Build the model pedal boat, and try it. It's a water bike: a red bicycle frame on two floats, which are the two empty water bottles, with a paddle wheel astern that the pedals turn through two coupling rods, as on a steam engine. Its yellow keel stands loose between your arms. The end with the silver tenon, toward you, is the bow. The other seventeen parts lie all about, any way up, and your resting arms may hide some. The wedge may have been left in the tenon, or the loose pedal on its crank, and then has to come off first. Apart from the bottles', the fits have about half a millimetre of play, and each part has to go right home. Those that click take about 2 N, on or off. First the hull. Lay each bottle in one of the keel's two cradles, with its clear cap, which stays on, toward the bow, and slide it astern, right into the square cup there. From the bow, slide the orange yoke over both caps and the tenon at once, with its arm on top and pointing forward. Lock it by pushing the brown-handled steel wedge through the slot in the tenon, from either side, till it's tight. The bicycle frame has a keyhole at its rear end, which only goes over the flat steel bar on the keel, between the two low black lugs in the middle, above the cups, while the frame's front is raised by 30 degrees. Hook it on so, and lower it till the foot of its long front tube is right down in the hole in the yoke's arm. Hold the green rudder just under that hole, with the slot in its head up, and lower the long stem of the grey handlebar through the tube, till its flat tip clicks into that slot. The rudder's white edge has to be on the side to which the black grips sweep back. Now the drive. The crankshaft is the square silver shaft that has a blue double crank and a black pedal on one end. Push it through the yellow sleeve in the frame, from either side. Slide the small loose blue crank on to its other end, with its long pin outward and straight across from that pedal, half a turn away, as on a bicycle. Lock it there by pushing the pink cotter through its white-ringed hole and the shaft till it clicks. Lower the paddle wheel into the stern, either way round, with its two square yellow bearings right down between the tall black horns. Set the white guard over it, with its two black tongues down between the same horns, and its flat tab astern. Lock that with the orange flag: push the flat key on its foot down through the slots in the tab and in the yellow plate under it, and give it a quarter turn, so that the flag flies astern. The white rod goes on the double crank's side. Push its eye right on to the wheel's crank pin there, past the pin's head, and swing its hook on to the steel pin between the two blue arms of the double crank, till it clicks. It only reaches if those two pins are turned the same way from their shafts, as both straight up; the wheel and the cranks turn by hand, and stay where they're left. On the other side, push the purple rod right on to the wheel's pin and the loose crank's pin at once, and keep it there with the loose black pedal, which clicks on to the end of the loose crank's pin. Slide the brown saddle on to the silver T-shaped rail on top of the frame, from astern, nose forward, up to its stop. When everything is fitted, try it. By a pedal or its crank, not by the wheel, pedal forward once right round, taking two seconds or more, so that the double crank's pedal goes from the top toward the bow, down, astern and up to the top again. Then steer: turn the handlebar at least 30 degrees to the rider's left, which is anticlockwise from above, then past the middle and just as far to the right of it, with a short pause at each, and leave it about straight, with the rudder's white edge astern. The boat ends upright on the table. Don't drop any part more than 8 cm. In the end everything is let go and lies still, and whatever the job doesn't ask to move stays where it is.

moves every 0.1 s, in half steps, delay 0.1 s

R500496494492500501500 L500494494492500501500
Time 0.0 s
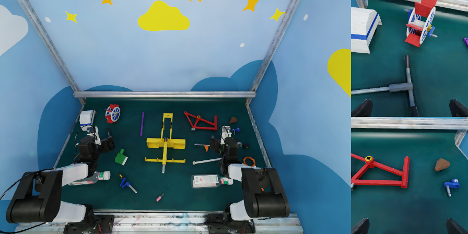C552 R566699373507542590600497494090 L404700370493548587598487514091

R500492487483500499500 L501490485483500499500
R498460488483500499495 L500458487485500499495
R499424496489500499494 L501422497491500499494
R500394500494500500486 L501394502494500500486
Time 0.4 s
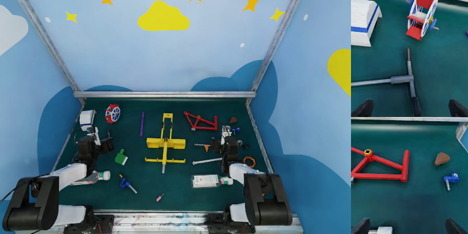C552 R566697371507548587600496494087 L404698368494554584598488515087

R498388494490500501489 L501386497492500501489
R493392484484500503483 L508388485485502501483
R488398475479500507488 L513392475481504500488
R480412458471498507483 L522402457475506502483
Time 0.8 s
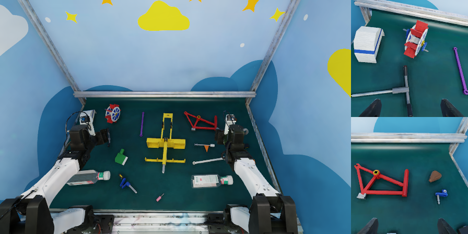C552 R565677372507548588600496494066 L404678369494554584598488515067

R474422445467498509489 L530410444471508501489
R471430425465498507483 L533420426467510502483
R472436413463498508488 L531424414466508505488
R477438396460500507483 L527430396466510505483
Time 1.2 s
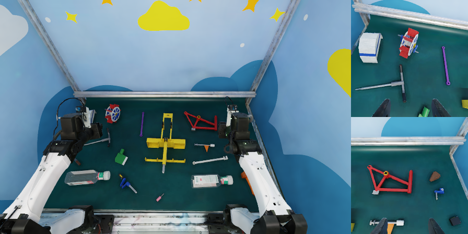C552 R561661367504557582600498497044 L409661364498561579599489511045

R480440387460500507489 L525434384464510505488
R485444370459500505494 L517436370464510505494
R488448359461500504500 L517438364466510507500
R492450351463500504500 L510442358469510508500
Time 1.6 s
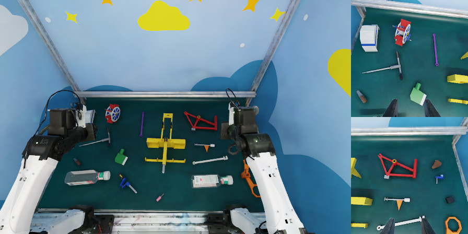C552 R557648354500568573600501499031 L414647350502570571599491506031

R495450350467500502500 L505446355471510507500
R500450359473500502500 L498448364477508507500
R503450367480500502500 L495448375484508507500
R506474403484502501500 L492472412487504506500
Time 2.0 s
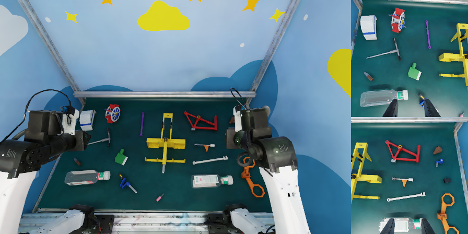C552 R555636335496575566600503502031 L416635332507576565600492499031

R507494439485502501500 L488492445490500508500
R508512468487504498500 L487508473490498508500
R506506481491504499500 L491504484494498506500
R503502491 L492500494497498505500
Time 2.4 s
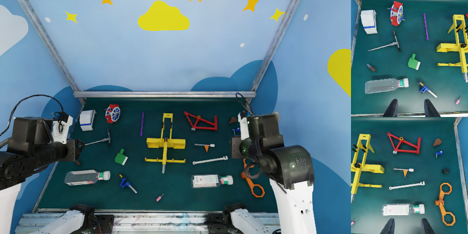C552 R556633325496578563600504502031 L416632323507577563600493497031

R504498494 L492498496
R503496497 L493496498
R504496499 L496494499
L497496499
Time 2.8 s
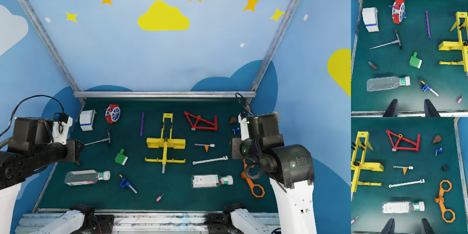C552 R556634325496579561600504501031 L415632322506578562600494498031

hold
hold
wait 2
R497508503498488492500
R496516508491476486500
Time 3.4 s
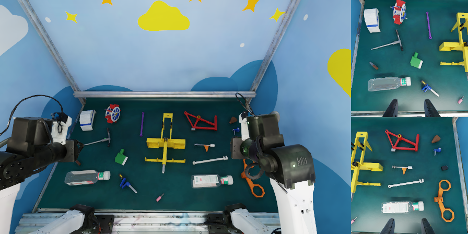C552 R556634324497579561600503501031 L415632322505578562600495498031

R495524510487464479500
R494532513484456476500
R491534511483450474507
R490536508484446476507
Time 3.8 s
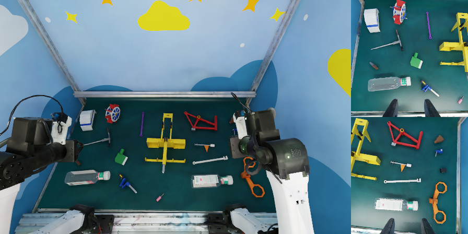C552 R556636327497582557599494515032 L415632322505578562600495498031

R489540506482442476511
R491546505480442477507
R490550503481442479511
R489556506481442481507
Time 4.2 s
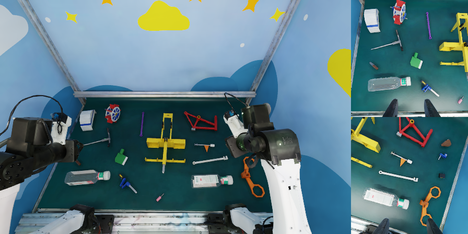C552 R556641330496587549591483538045 L415632322505578563600495498031

R489562506480442483511
R490566508481440487508
R490572508482440489511
R490576508482440491507
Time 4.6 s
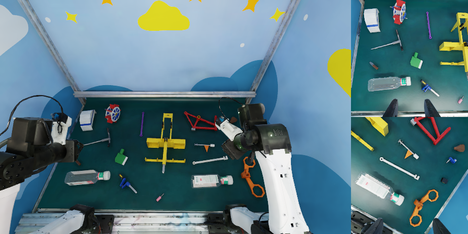C552 R556649331493592539576480561059 L415632322505578562600495498031

R489584504484438495511
R488588502484438497508
R488594495485440499511
R487596492485440501507
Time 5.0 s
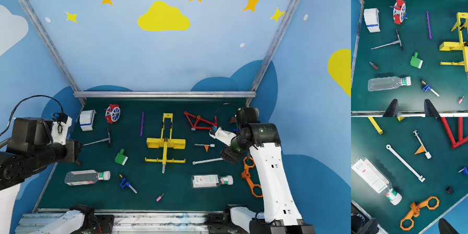C552 R556661332490596527556483581073 L415632322505578562600495498031

R489574491489454504500
R489574487489456506500
R487578481490458508500
R487584473486460509500
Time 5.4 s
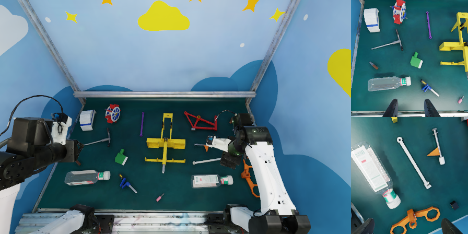C552 R556673331486597519537487592078 L415632322505578562600495498031

R487584466488458508500
R487584466489456512500
R486582463489458512500
R483578461492460513500
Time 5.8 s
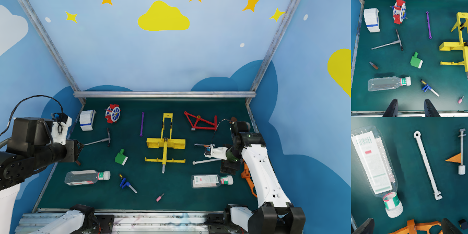C552 R556686328483598511520492598078 L415632322505578562600495498031

R482570464494462515500
R483564466494468515500
R484546471495474512500
R484538470494482513500
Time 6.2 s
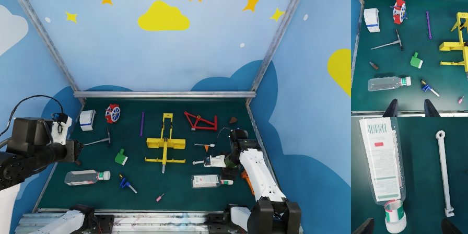C552 R555696325480598506504495600078 L415632322505578562600495498031

R485534467491488511500
R484536463487492511500
R486532463487494511500
R484530463487494511500
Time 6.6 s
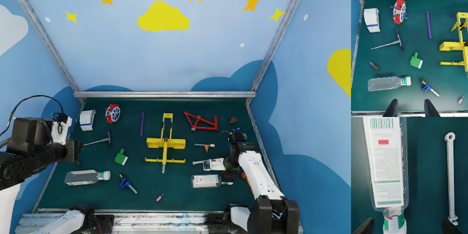C552 R555700324479598505498494600078 L415632322505578562600495498031

R485530461486496509500
R483528461484496509500
R485528461484496509500
R486524463486496509500
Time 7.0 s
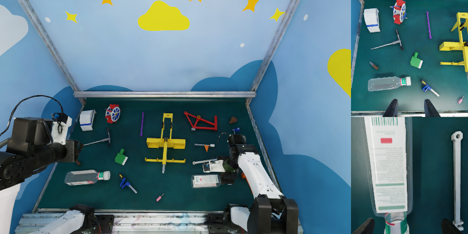C552 R554703323478598504498495600078 L415632322505578562600495498031

R486520463486496509500
R485514467486496509500
R485512467487496511500
R485512467487496511500
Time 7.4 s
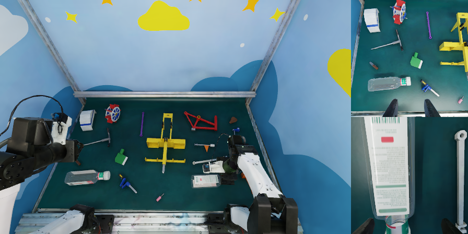C552 R554704322478598504498496600078 L415632322505578562600495498031

R485512467487496511500
R488510470488498508500
R492506475489500506500
R494502483492500502500
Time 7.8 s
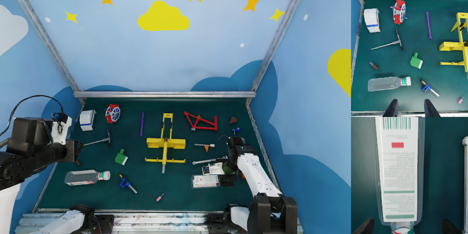C552 R553705320475597500496499600078 L415632322505578562600495498031

R499502490
R501502496
hold
hold
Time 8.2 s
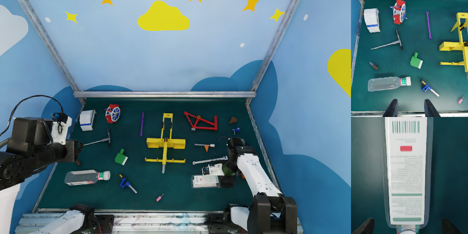C552 R552705318474597498496501600078 L415632322505578562600495498031

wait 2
R496512506504502499500
R493524511504504501500
R492526513506504500500
R493522517506504500500
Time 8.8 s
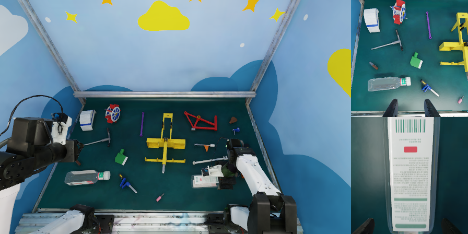C552 R552708317474596496496503600078 L415632322505578562600495498031

R493518517508502499500
R492518515506502500500
R494516513
R493514511
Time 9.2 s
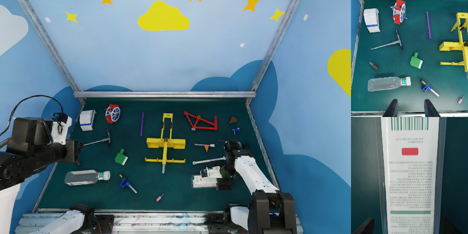C552 R551711317474597497496502600078 L415632322505578562600495498031

R494514508504500501500
R494514506
R495510510
R495504512
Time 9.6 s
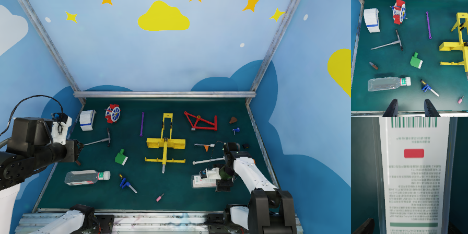C552 R550713317474597496496503600078 L415632322505578562600495498031

R495500512
R497500511
R497500509
R497500509
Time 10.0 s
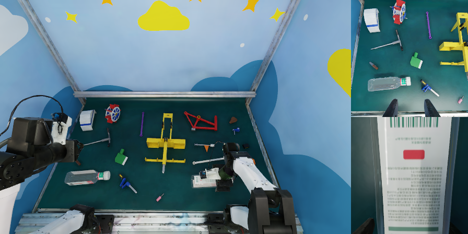C552 R550714317474597497496502600078 L415632322505578562600495498031

R498500507
R497500505
R499498504
hold
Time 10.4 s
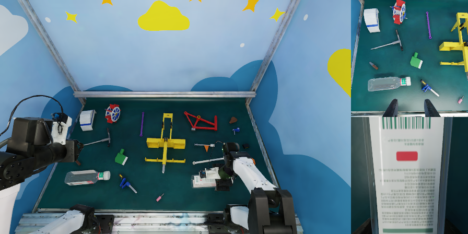C552 R550714318474597498496501600078 L415632322505578562600495498031

hold
hold
R500498500500498500470
R501498502500498500470
R500498500500498500484
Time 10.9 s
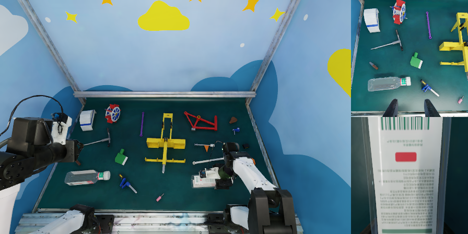C552 R550714318474596498496501600058 L415632322505578562600495498031

hold
hold
hold
hold
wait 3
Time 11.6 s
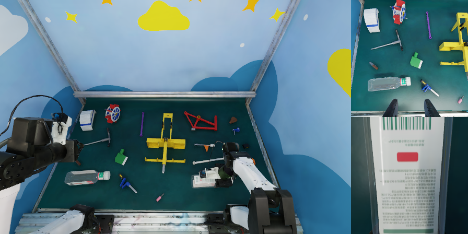C552 R550714318474596498496501600050 L415632322505578562600495498031

R496480487496512501500
R493462473494524502500
R491456478495536497500
R490460489496544495500
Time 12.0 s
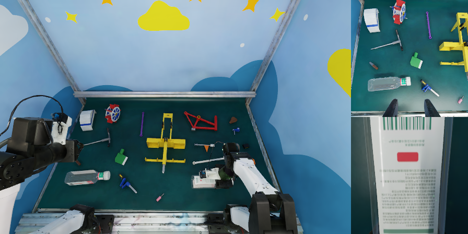C552 R549711316474596498500502600050 L415632322505578562600495498031

R487470500491552492500
R489474510488558489500
R488472521489562487500
R488472529491564486500
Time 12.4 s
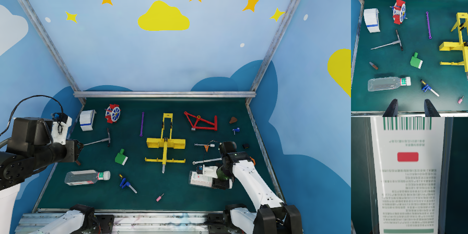C552 R546706315475597500520505598050 L415632322505578562600495498031

R489474531493566485500
R489476531493566485500
R487476532495566485500
R486474534498568486500
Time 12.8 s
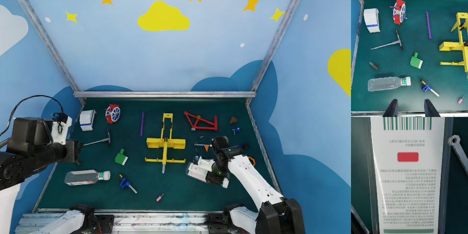C552 R542702319480598501545508589050 L415632322505578562600495498031

R483474533500568487500
R481474533502568487500
R478476535505568488500
R476478537505568488500
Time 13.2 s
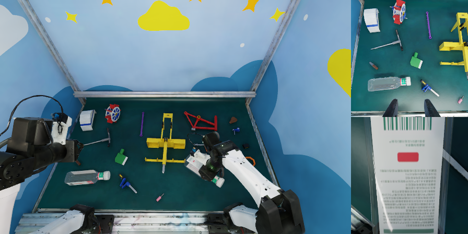C552 R537698322486599502568508573050 L415632322505578562600495498031

R473480538508568491500
R469480540510570492500
R461484540513570494500
R455484544516570497500
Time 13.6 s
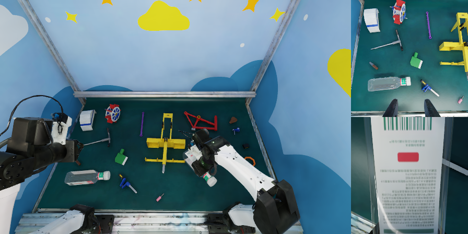C552 R531696325491599505585505552050 L415632322505578562600495498031

R448490548518570498500
R443494550521570501500
R434510551524566503500
R432522549525562505500
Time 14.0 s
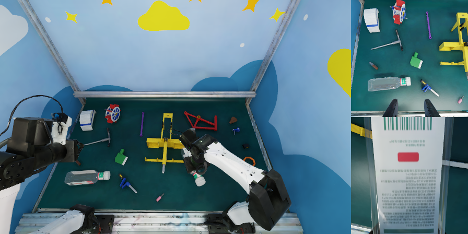C552 R522696327496600508596502526050 L415632322505578562600495498031

R443520546523552505500
R452520545523542505500
R457516543525532505500
R461516540524524503500
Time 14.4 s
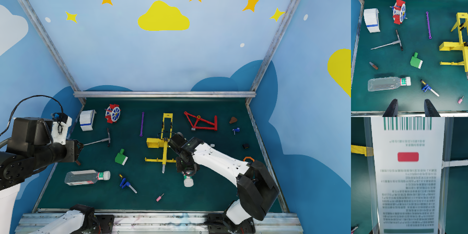C552 R515702328499599512600501507050 L415632322505578562600495498031

R466516536521520501500
R473512534520518502500
R480506534520514502500
R482502535521512501500
